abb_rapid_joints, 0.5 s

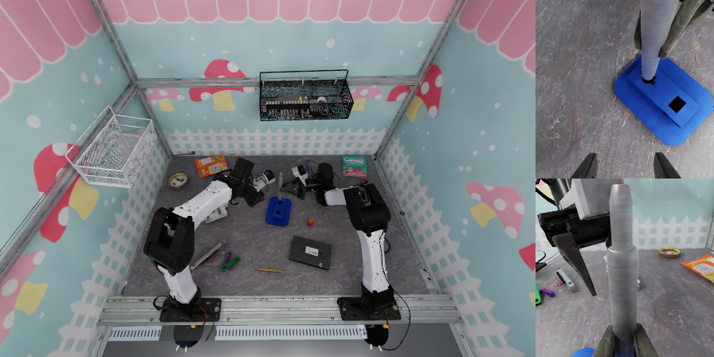R joints 15 131 76 54 -81 0, 422 -19 136, -12 99 -1, 99 12 -4, 16. L joints -26 102 79 -34 14 29, 390 72 130, 37 -45 -81, -84 -53 -9, 43. Camera -125 46 876, 63 -1 -78, -1 -100 0
T_ROB_R: MoveAbsJ [15.0,131.5,75.9,53.8,-81.5,0.1], vmax, fine, tool0;
T_ROB_R: g_MoveTo 15.6;
T_ROB_L: MoveAbsJ [-25.8,101.6,78.8,-33.9,14.3,29.3], vmax, fine, tool0;
T_ROB_L: g_MoveTo 43.1;

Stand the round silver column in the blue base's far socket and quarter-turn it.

T_ROB_R: MoveAbsJ [14.8,134.0,75.6,61.5,-84.1,2.1], vmax, fine, tool0;
T_ROB_R: g_MoveTo 0.2;
T_ROB_L: g_MoveTo 42.6;
